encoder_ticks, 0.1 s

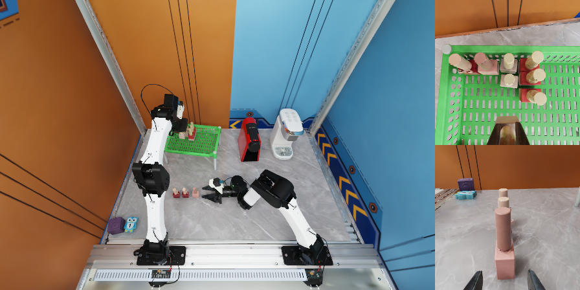R joints 45 138 57 74 -44 -3, 272 138 39, 1 100 -9, 100 -1 -2, 41. L joints -5 127 140 -69 2 3, 541 260 235, 54 -7 -84, -14 -99 0, 14. Camera -124 66 892, 64 0 -77, 0 -100 -1
2565,3613,2699,2894,1552,2011,41,1996,3496,3644,1265,2071,2081,14

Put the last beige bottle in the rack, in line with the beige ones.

2565,3613,2699,2894,1552,2011,42,1999,3508,3653,1264,2079,2085,0
